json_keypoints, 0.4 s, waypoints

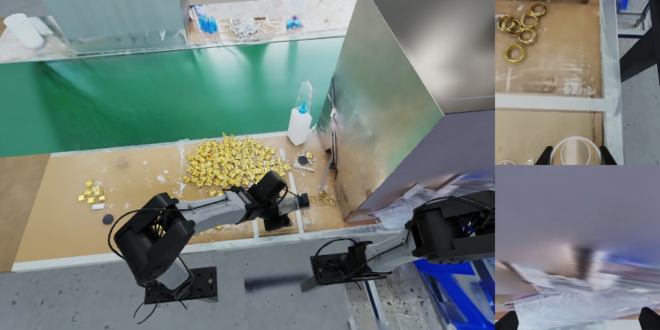R 105 -531 224, 84 -2 -55, 0 -100 3, 95. L 154 -88 57, -4 -61 -79, -100 -1 5, 37. Camera -93 47 840, 50 -3 -87, -10 -100 -2
{"right": {"points": [5.0, -528.4, 289.6, 105.4, -473.4, 222.0, 105.2, -587.9, 225.6]}, "left": {"points": [158.1, -14.8, 151.5, 125.3, -88.7, 58.3, 182.3, -88.2, 55.4]}}

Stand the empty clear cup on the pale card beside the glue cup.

{"right": {"points": [5.0, -528.3, 289.7, 105.5, -473.3, 222.1, 105.3, -587.8, 225.7]}, "left": {"points": [158.7, -17.9, 125.7, 135.5, -97.7, 35.4, 186.7, -95.7, 35.0]}}
